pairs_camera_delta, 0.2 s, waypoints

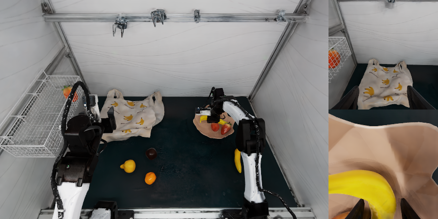R 284 53 1093, -14 39 91, 15 -90 41, 52. L -231 2 647, -3 -63 77, 100 -1 2, 71. Camera 902, 1 -65 -76

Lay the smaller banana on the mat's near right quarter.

R: position x=+5 y=+1 z=+4 rotation rx=+0.0 ry=+1.8 rz=+0.5 grip=-1 | L: position x=+0 y=+0 z=+0 rotation rx=-0.1 ry=+0.0 rz=+0.0
